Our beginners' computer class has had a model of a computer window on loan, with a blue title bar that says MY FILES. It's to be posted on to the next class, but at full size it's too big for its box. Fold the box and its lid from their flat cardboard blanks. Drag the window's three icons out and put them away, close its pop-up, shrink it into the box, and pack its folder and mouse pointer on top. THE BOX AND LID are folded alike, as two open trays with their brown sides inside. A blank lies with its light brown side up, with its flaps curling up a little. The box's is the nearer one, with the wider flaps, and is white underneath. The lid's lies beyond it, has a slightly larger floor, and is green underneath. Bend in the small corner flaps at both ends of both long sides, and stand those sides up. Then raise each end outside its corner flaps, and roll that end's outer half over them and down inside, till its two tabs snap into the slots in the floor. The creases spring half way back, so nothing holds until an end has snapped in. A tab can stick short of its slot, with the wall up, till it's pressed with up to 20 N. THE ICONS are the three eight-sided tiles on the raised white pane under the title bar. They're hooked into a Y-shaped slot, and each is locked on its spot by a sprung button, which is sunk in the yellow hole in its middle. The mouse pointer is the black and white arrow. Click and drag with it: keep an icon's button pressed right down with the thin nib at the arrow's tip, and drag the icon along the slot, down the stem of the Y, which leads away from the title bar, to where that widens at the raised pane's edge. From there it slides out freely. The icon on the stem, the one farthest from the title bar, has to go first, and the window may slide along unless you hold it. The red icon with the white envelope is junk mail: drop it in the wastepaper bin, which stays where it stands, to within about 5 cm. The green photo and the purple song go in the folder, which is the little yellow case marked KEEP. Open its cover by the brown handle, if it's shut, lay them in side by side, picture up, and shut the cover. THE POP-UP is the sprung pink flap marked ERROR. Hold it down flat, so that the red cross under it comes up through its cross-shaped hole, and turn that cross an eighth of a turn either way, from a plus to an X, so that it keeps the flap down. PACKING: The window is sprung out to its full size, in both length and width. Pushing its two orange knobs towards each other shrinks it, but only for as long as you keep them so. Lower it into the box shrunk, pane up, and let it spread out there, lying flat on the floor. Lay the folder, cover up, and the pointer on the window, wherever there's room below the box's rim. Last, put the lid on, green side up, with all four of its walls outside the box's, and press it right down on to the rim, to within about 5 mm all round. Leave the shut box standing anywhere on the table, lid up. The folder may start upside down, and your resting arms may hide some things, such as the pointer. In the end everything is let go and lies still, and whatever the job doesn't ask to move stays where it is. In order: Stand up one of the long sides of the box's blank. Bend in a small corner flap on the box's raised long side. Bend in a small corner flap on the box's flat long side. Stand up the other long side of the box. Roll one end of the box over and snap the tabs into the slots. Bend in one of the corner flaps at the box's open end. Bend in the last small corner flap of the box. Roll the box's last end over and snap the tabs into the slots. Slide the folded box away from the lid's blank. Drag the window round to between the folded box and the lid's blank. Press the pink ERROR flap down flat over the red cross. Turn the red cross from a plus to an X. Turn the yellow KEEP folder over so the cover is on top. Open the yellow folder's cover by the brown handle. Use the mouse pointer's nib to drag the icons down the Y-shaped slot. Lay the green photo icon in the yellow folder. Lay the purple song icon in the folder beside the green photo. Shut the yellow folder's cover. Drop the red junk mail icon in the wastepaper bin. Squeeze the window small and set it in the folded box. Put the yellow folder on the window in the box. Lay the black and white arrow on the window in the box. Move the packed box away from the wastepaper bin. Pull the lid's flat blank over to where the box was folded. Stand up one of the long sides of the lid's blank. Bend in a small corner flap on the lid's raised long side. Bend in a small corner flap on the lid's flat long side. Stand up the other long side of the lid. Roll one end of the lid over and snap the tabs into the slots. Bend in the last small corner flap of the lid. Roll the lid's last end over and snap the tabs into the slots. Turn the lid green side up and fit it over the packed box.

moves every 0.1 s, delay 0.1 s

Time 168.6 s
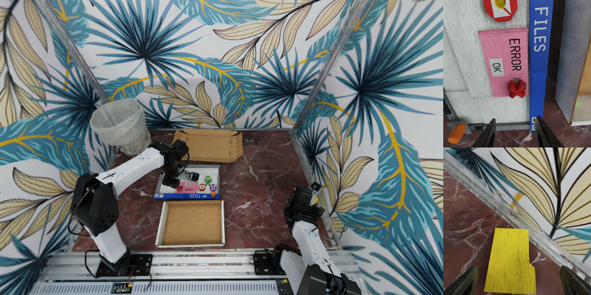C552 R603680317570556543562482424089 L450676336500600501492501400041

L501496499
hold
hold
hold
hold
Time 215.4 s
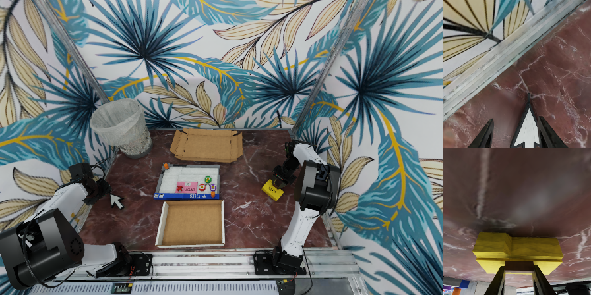C552 R570688337477594476570499429030 L360683329464589529563501578046

R501487507524501476500
R502487509525502476500
R502487508526503476500
R502488508526503476500
R501488507527503476500
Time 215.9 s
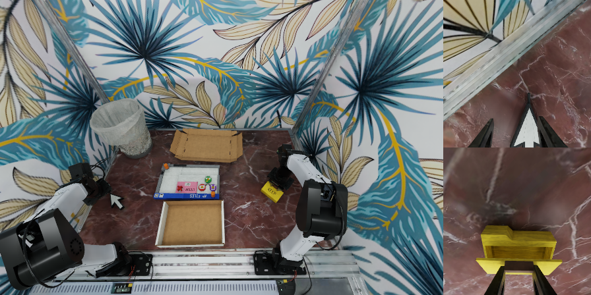C552 R567684335503600500572498431030 L360683329464589529563501578046

R501489506526504477500
R500490505526504477500
R500491504526504478500
R500492503526504478500
R499493502526505479500
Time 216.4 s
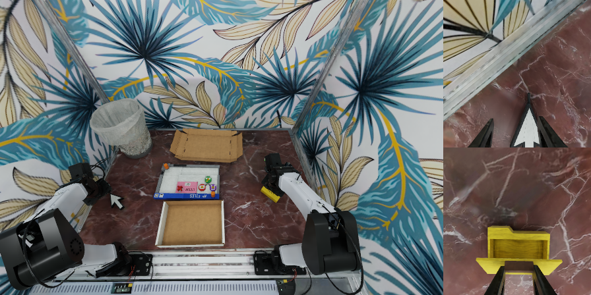C552 R565682333529592527573497431030 L360683329464589529563501578046

R499494502526505479500
R498495501527505479500
R498497500527505480500
R498497498527505480500
R497499496527505481500
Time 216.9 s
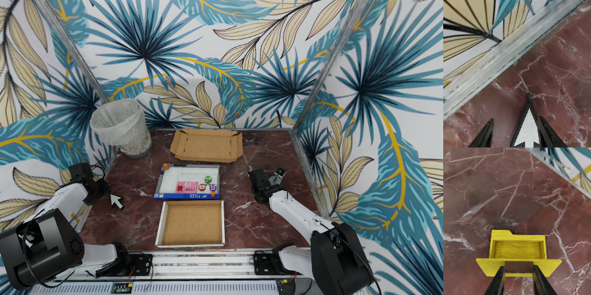C552 R563680332552569550572496431030 L360683329464589529563501578046

R497500494526504482500
R497501493525504482500
R496502492524503483500
R496503491523502483500
R496503490523501484500
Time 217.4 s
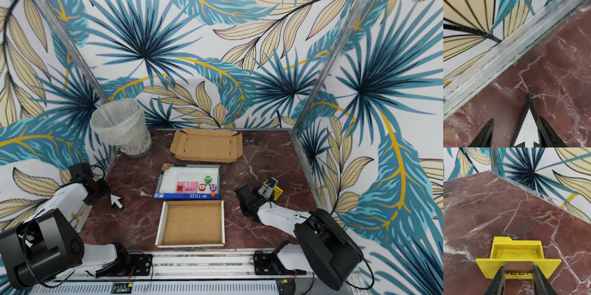C552 R561680331567535565570497429030 L360683329464589529563501578046

R499502492516501490500
R501501495509501495500
R501500497504500500500
R501502496
R502502496
